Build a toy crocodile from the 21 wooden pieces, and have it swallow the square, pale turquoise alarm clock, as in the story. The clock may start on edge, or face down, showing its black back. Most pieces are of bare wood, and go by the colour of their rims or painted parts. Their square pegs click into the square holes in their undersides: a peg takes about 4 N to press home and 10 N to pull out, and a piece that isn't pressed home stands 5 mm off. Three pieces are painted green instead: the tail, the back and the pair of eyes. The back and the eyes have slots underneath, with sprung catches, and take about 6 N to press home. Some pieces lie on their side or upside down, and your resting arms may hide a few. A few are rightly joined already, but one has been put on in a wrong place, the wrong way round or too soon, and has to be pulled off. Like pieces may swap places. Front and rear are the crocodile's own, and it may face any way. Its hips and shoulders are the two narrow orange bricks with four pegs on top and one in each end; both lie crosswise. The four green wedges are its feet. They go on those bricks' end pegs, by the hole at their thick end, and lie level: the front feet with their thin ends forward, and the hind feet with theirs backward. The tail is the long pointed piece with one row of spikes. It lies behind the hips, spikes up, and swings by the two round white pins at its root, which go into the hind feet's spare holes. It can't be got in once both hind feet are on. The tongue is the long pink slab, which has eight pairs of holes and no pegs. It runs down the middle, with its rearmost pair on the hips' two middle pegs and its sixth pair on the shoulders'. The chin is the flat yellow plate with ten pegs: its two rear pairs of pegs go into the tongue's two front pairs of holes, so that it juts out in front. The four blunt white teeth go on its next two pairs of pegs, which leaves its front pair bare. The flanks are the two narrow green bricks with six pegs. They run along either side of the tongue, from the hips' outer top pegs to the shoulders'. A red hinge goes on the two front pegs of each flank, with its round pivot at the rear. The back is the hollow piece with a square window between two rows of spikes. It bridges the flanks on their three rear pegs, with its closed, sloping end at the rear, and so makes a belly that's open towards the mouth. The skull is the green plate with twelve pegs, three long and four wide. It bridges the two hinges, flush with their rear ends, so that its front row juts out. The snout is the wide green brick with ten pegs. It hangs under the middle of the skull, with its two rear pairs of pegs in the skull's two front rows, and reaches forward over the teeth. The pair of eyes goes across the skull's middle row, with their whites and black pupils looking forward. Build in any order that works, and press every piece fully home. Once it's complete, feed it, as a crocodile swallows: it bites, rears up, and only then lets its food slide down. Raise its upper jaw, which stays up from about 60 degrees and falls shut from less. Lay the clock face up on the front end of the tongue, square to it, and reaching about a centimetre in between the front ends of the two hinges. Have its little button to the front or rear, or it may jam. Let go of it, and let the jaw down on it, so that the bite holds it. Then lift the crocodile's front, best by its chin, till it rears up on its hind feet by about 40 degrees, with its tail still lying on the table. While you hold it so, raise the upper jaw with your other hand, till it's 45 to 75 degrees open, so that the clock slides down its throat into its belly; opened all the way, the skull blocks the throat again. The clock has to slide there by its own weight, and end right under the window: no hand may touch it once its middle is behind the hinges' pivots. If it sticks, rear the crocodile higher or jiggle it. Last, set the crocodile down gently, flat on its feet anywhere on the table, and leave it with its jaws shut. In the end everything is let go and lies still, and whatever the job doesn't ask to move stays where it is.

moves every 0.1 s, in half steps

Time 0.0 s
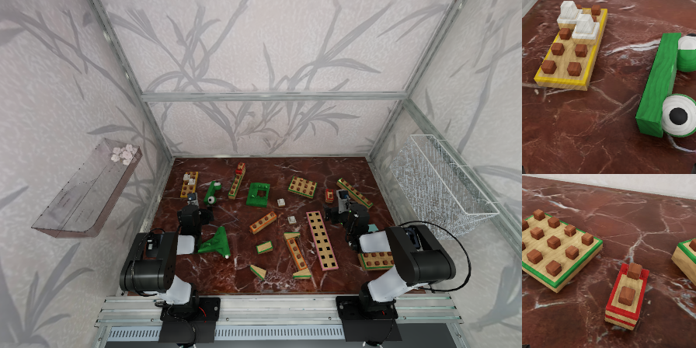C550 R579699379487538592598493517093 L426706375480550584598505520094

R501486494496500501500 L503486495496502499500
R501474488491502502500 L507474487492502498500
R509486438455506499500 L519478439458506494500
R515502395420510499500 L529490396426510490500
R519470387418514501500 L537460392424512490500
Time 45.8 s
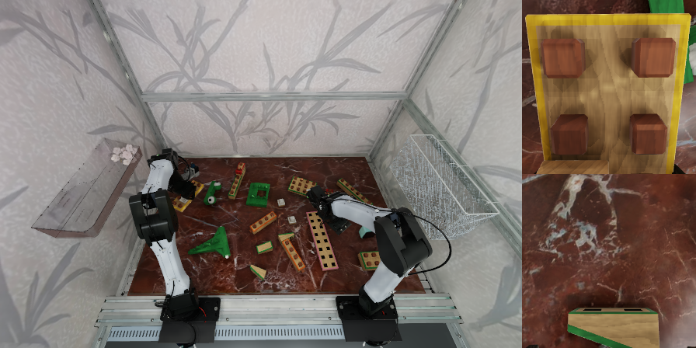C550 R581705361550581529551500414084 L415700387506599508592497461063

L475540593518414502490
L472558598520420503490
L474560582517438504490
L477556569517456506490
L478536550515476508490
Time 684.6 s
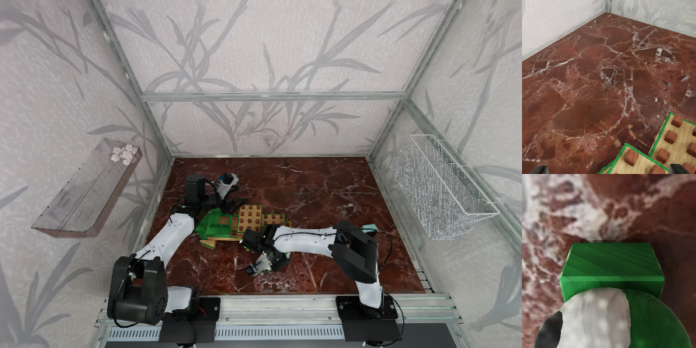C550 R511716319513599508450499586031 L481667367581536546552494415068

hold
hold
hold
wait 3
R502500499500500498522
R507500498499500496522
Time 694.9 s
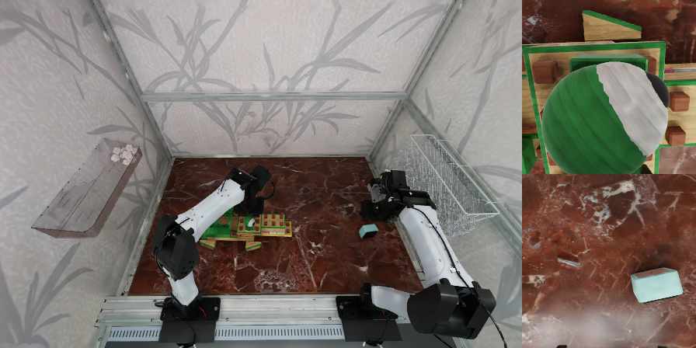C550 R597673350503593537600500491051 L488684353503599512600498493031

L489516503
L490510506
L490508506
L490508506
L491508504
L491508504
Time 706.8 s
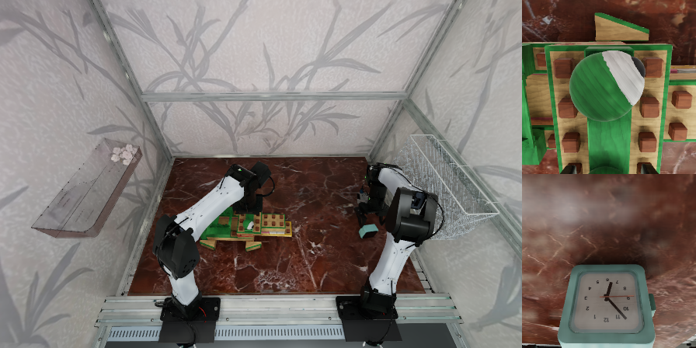C550 R612705354506592462599499512086 L486680353500599512600500496037

R504540507506498499500
R504550501
R503548495
R504544493
R502532490500498500500
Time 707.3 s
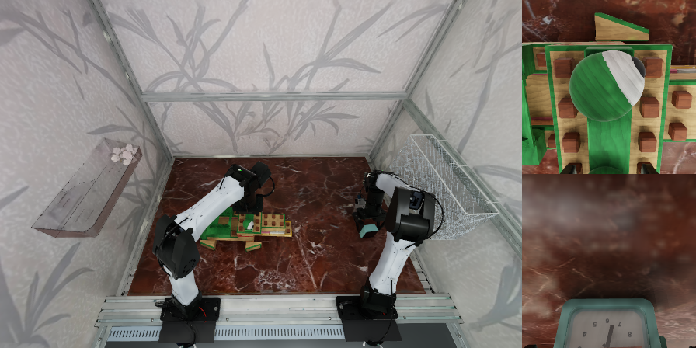C550 R612713353506592462599499512086 L486680353500599512600500496037

R502522490498498501500
R501512494
R501508496
R501504496
R501502496
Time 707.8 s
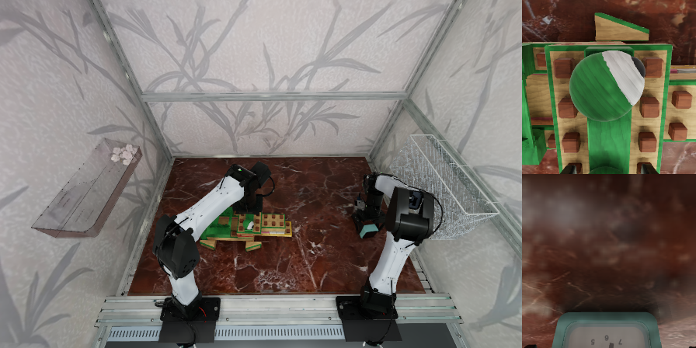C550 R612715352506592462599499512086 L486680353500599512600500496037

R501502496
R501502496
R501502496
hold
hold
hold
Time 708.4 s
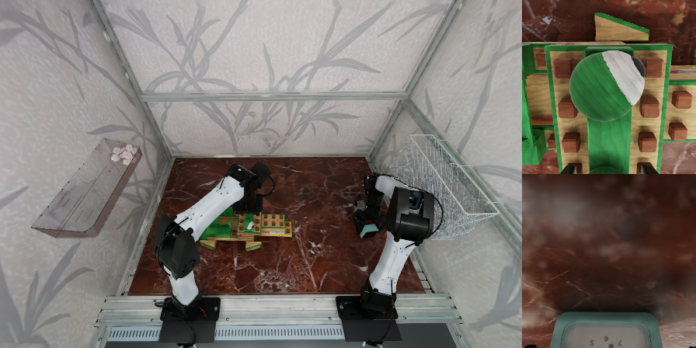C550 R612715352505592461599500513086 L486680353500599512600500496037

hold
R500500500500500500460
R500500500500500500460
R500500500500502500460
R500500500500502500460
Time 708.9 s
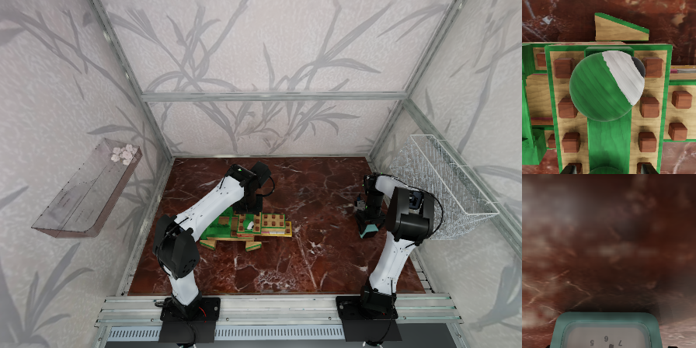C550 R612715352505592461599500513063 L486680353500599512600500496037

R500500500500500500460
R500500500500500500460
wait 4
R500490500
R500480500
R492462500502496507490
R484444500503492513490
R457442508512480534490
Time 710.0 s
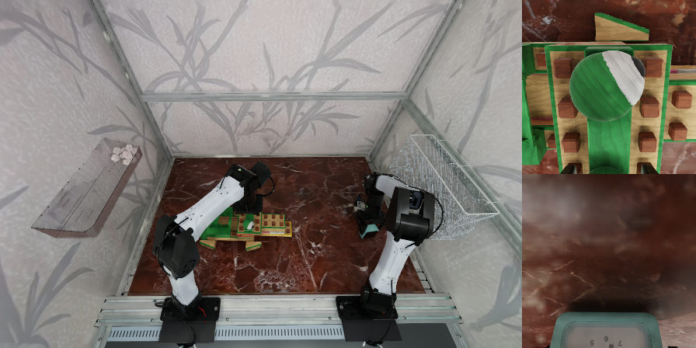C550 R612714351505591460599501515063 L486680353500599512600500496037

R432444516525470551490
R407454521537460567490
R392462523545452577490
R388472522547450577490
R389476526552450574490
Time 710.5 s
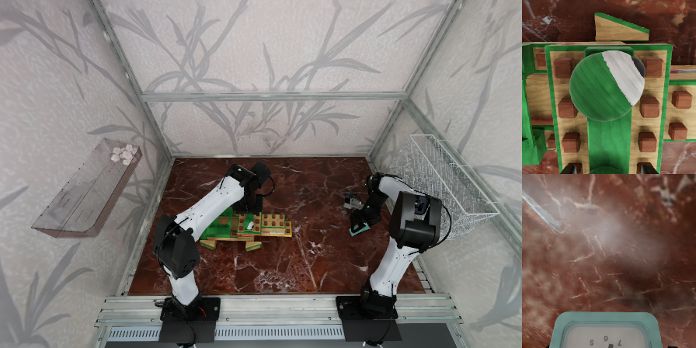C550 R598710352476593473586533539063 L486680353500599512600500496037

R391474527557450571490
R390470529561450570490
R392466531565452569490
R391466533570452568490
R392464531572454567490
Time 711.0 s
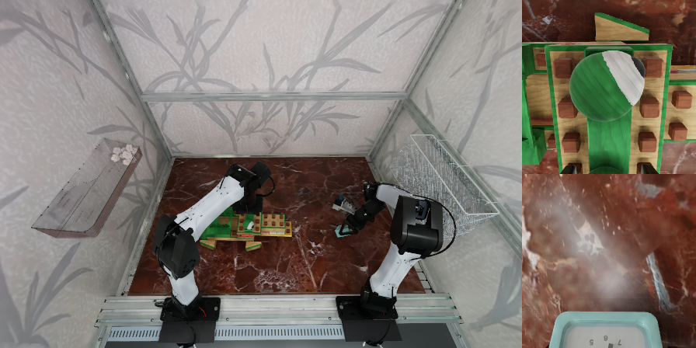C550 R581710352447584486555546570063 L486680353500599512600500496037

R392460531576456568490
R393458534579458566490
R393454534581460567490
R395452534584462568490
R397450533584464568490
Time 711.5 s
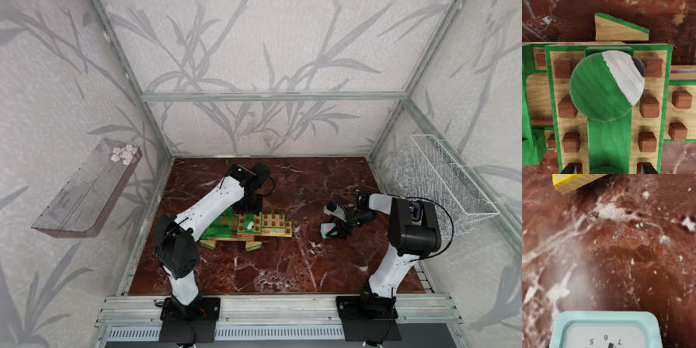C550 R564710352423564497521529593063 L486680353500599512600500496037

R401454527581468565490
R406460522576470562490
R421480512558476551490
R439494506540482540490
R461498501522490530490
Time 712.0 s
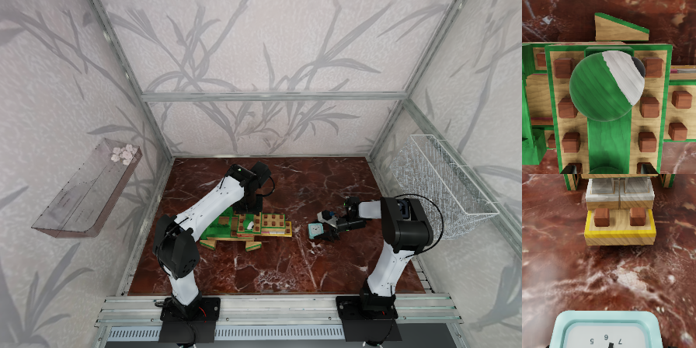C550 R553710351411545500502503600063 L486680353500599512600500496037

R474496498507494520490
R481486502504496515490
R483480502504498515490
R483478502505498514490
R483478502505498514490
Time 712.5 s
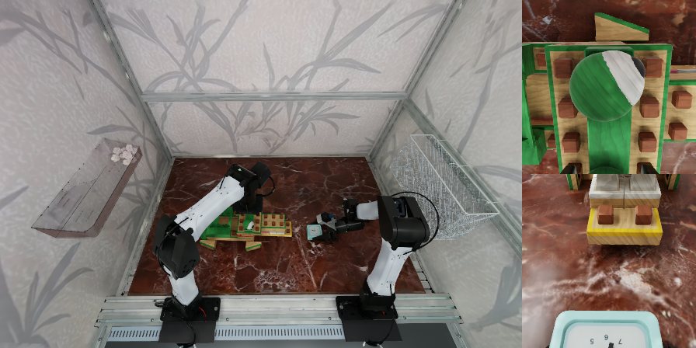C550 R551713350409542500500501600063 L486680353500599512600500496037

R483478502503498513490
R484478500503498513490
R487480501503498513490
R491484502502500511490
R495488503501500506490
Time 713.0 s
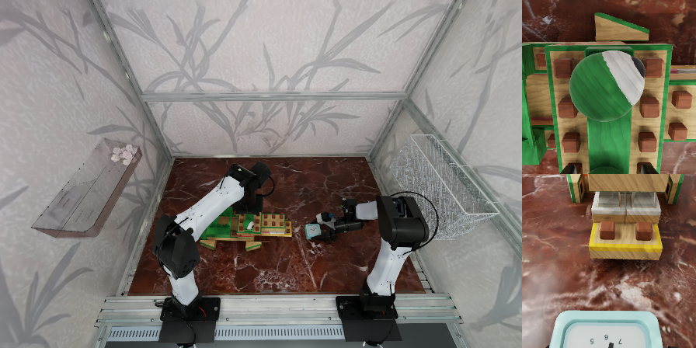C550 R550710350407537499499500600063 L486680353500599512600500496037

R498494501
hold
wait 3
R501504504502500499490
R501510506503500497490
R501516504
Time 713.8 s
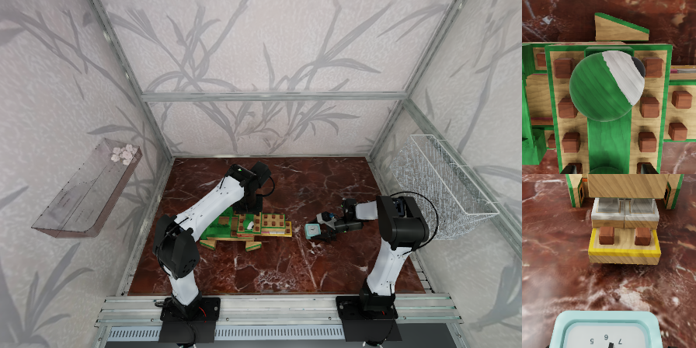C550 R549710351407536500499499600063 L486680353500599512600500496037

R501524504
R502522500
R502518499497500497490
R503510497
R501506496
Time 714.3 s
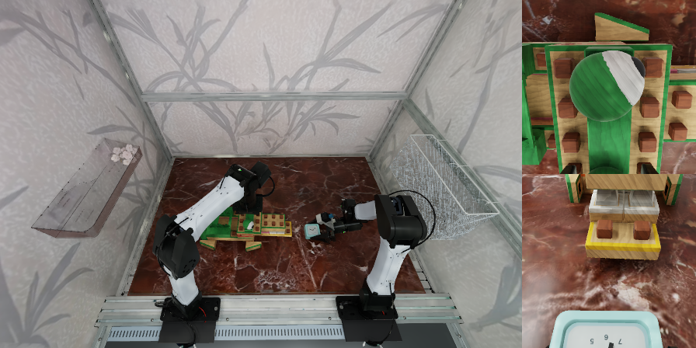C550 R549712351407536500499499600063 L486680353500599512600500496037

R503506497
R503506497
R503506497
R503506497
R502506499
R502506499
R502504499
R502504499
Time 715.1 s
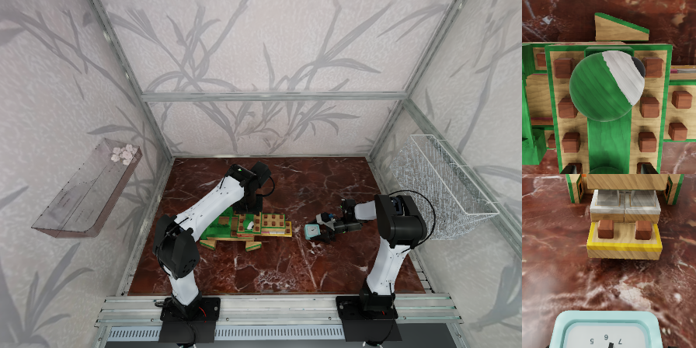C550 R549712351407536499499500600063 L486680353500599512600500496037

R502504500
R502504500
R502504500
hold
hold
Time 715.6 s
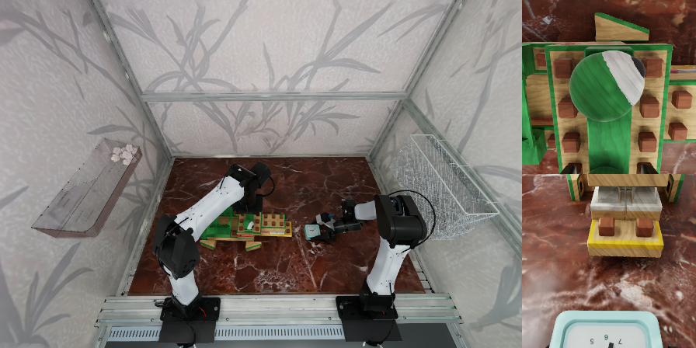C550 R549712350407537499499500600063 L486680353500599512600500496037

hold
hold
hold
R500496502500500502522
R500494502499500504522
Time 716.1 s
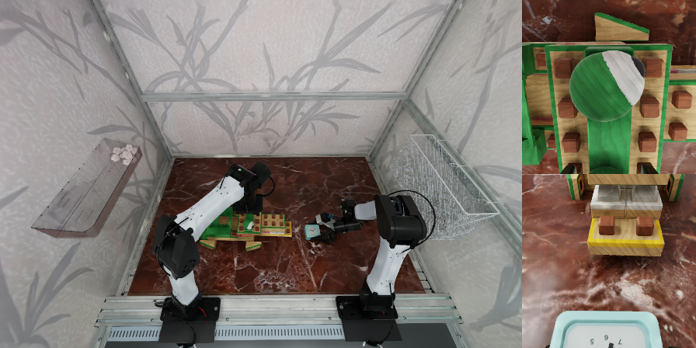C550 R549712350407537499499501600073 L486680353500599512600500496037

R506484501499500504520
R512474501
R524456487487498495500
R535440476474496488500
R539436466454500460500
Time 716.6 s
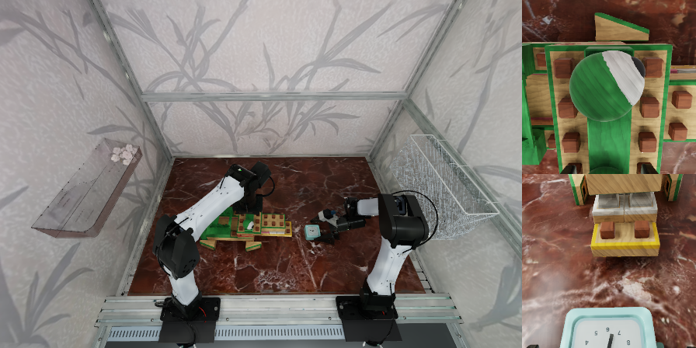C550 R553708351408540496499509600083 L486680353500599512600500496037

R539440458439504438500
R532446462437514419500
R527454474442524408500
R522466487457538407500
R522474501471550407500
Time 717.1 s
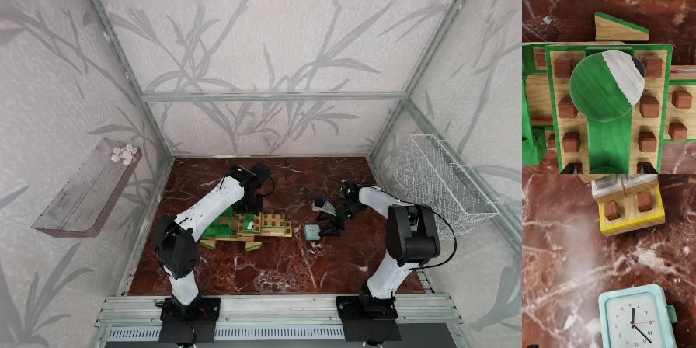C550 R554698349431571486513531594083 L486680353500599512600500496037

R522482510488564415500
R520486521503574420500
R518482527520586433500
R515482532535594443500
R513480530547602460500
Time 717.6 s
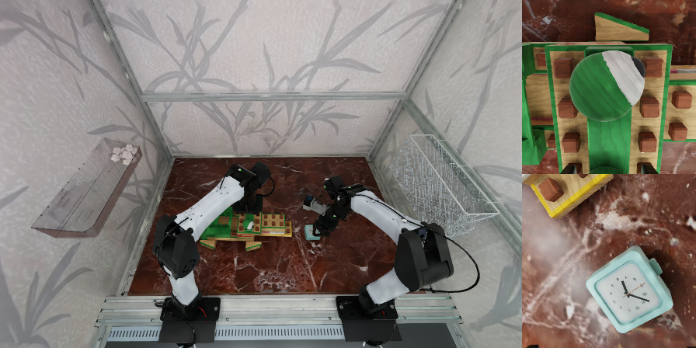C550 R553696348472596505561514578083 L486680353500599512600500496037

R510476535558606473500
R505472538566606491500
R500468543575606506500
R496472542577602523500
R492472541580598534500
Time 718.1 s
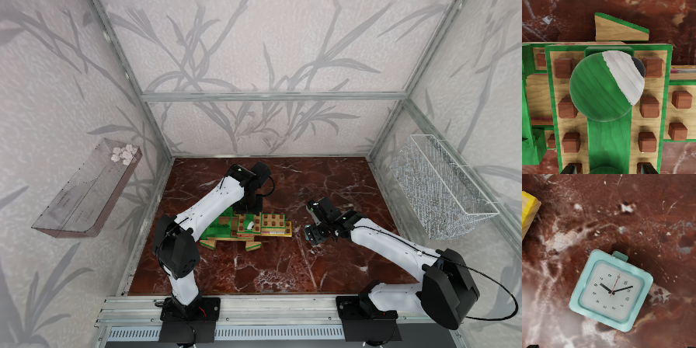C550 R553698345494590543592489537083 L486680353500599512600500496037

R489476538578586544500
R483476535576578551500
R484488531563558546500
R485498529551540537500
R493502527534524523500
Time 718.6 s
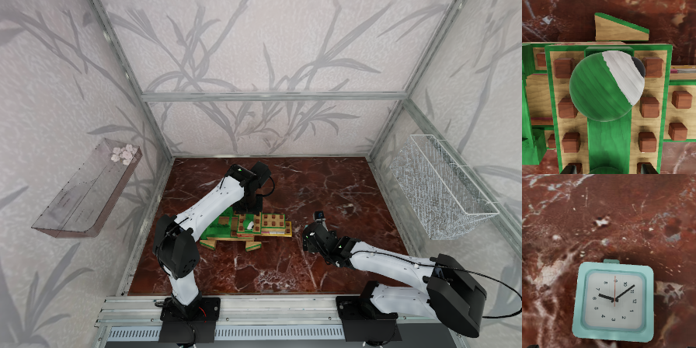C550 R553704343499575566600497505083 L486680353500599512600500496037

R499508520520512509500
R499496520515508506500
R499488520515506506500
R497480520517506506500
R499480520517506506500
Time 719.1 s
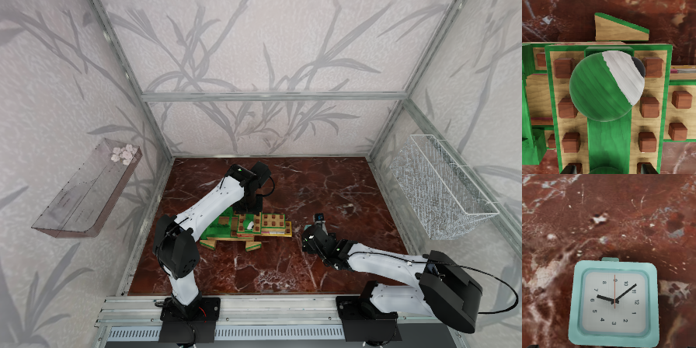C550 R553706344499574567600498504083 L486680353500599512600500496037

R500482518515506506500
R500482518515506506500
R500482516513506505500
R499484512511504505500
R500488508507504504500
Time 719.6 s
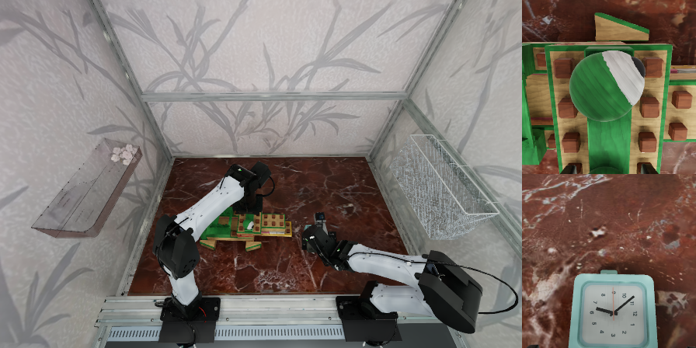C550 R553705345499571570600499502083 L486680353500599512600500496037

R499492504
R500494502
hold
hold
hold
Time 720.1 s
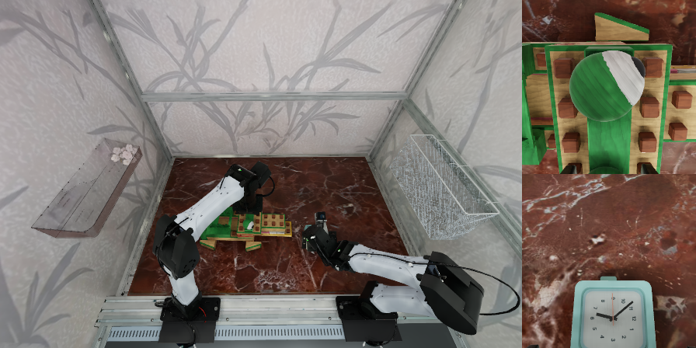C550 R553704346499569572600500500083 L486680353500599512600500496037

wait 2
R492504508503498503500
R483506519506496508500
R484522525506496508500
R488540524503496503500
R493550519
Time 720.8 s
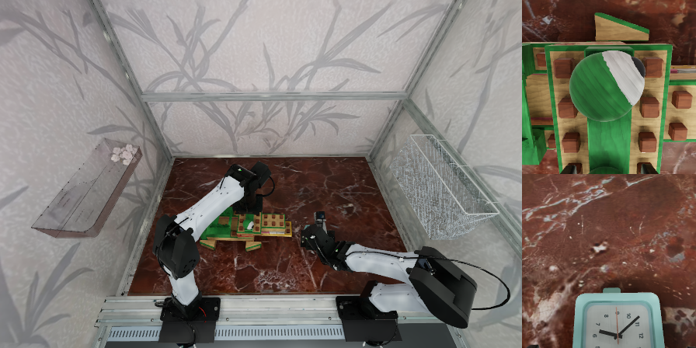C550 R552706348499567574600503499083 L486680353500599512600500496037

R492548515498494500500
R496540509496494499500
R499536504493494496500
R498526500495494497500
R497520497495494497500
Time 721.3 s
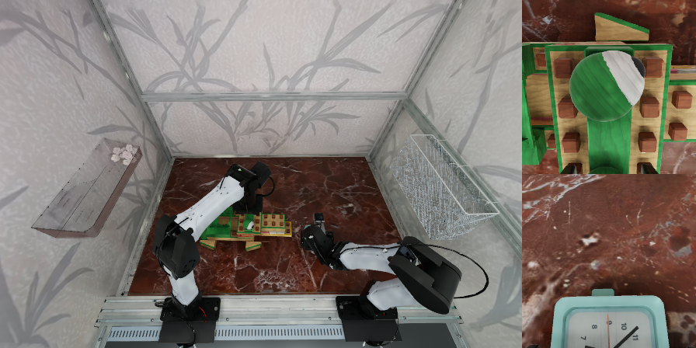C550 R553713350500568573600501498083 L486680353500599512600500496037

R495516495494494499500
R497514495495494497500
R497514495495494497500
R497514495495494497500
R497512495496494499500
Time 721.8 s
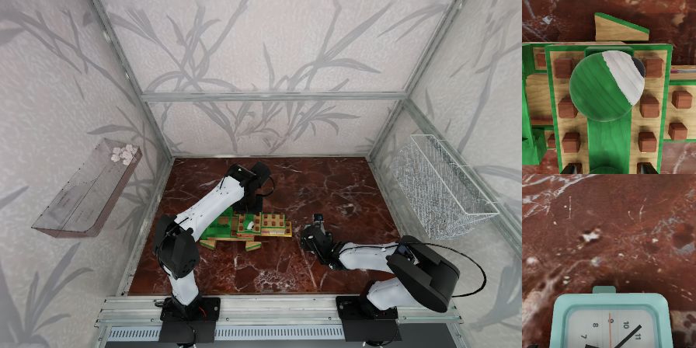C550 R553714350500569572600500500083 L486680353500599512600500496037

R497508497
R499504498
hold
hold
R502500500500502500460
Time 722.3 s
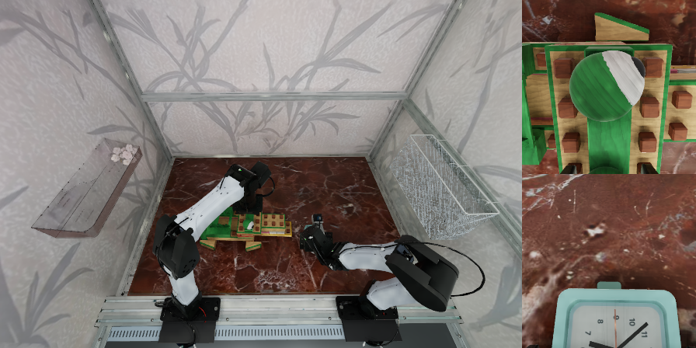C550 R552715350499570572600501502074 L486680353500599512600500496037

R502500500500502500460
R502500500500502500460
R502500500500502500460
R502500500500502500460
R502500500500500500460
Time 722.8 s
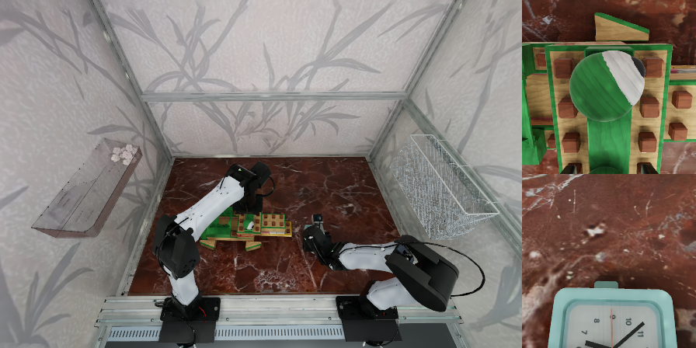C550 R552715350499569572600501502060 L486680353500599512600500496037

hold
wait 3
R500492500
R500482500
R503468495494494492490
R509456490487486487490
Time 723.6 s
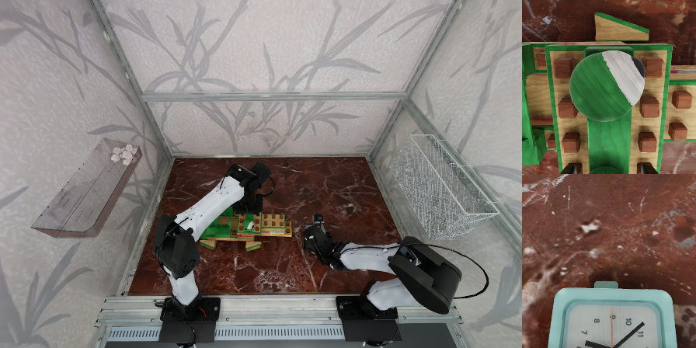C550 R554714349500571570600498502060 L486680353500599512600500496037

R508452485473464475490
R509458482461446464490
R510472474451424457490 L504492499500506500506
R512484466442410457490 L506486499500512500506
R511482462444402468490 L511468497500530502522
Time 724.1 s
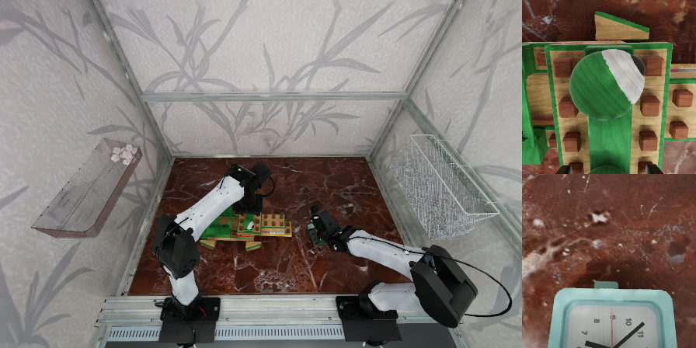C550 R556707349496586551593484534060 L486679353500599512600501494046

R505478462446398479490 L517450496499546504519
R502476467453400491490 L523438491499566506529
R498474473457404500490 L523438483496578507519
R497470477466408512490 L527450484496590509519
R495466480470410522490 L532462487498596510509
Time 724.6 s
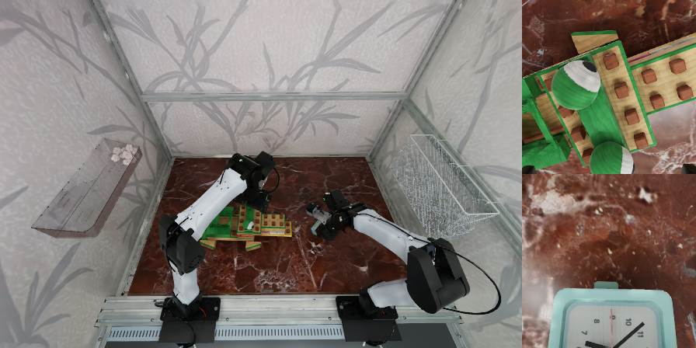C550 R560704349484596525567492574060 L490669354502599514592504462082

R494462482480412532490 L539478491500602508506
R491460486484416539490 L545488492502604507500
R491458487495420548490 L547494495505604505500
R488454489501424554490 L550496498505604505500
R490454491513430559490 L551516500502602507500
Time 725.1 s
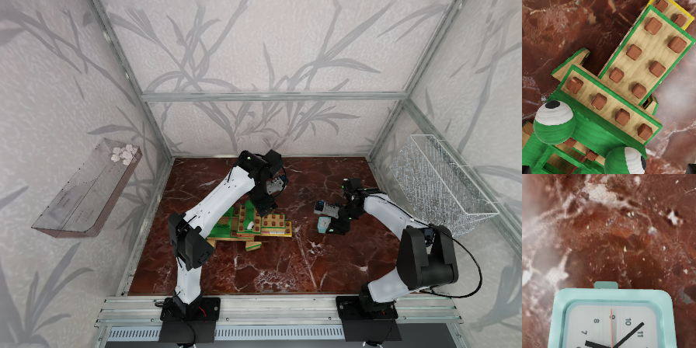C550 R564699351458591505528507596060 L498667354503599512549509413087

R489450493518436560490 L553534503499598506500
R493452494523448559490 L551568502492590508500
R495454497525458558490 L552590506489582510500
R497464497516474543490 L547596503488562507500
R497472497507488532490 L537594499488544505500
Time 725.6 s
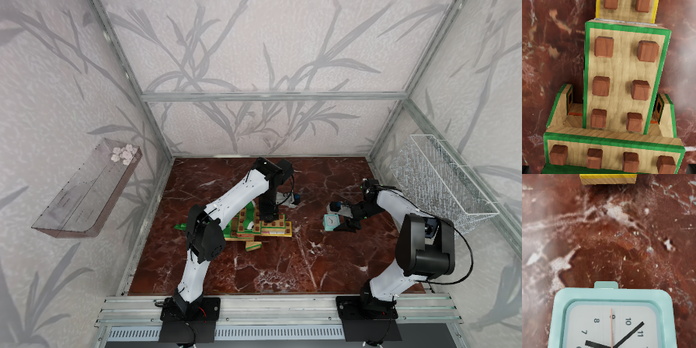C550 R570696352436577504505499600060 L504683355498600504504504400087

R489474495503494523490 L524564495491524502500
R483472494500496518490 L514538493494512501500
R482472491498496516490 L512516493497506497500
R482474491496498516490 L512508493497504495500
R482474491494498515490 L512506493497504495500
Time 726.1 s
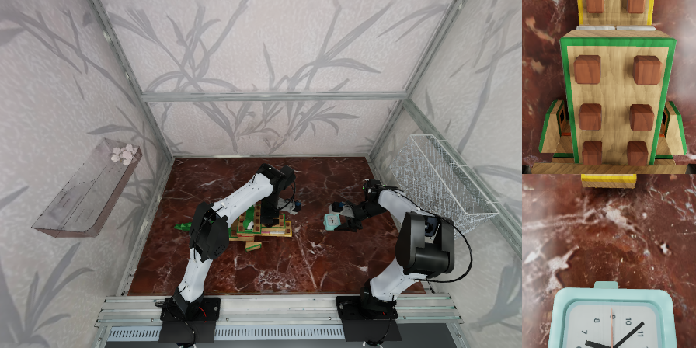C550 R570696352434575504502497600060 L505689355496600502498501400087

R482474491494498515490 L512502495497504495500
R485478492495500513490 L512500495497504495500
R490486491496500509490 L510500492497502495500
R494494492495500505490 L510500494
R497498497 L507500496
